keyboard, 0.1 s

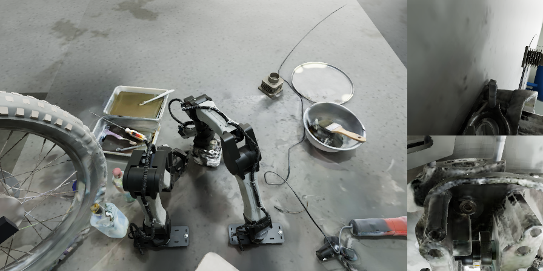R 13 874 536, 16 99 -5, 29 0 96, 71. L -71 933 531, 47 45 76, 23 -89 39, 7. Camera 968, 0 83 56, 100 1 0

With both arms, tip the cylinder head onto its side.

R> z13 L> a1 x7
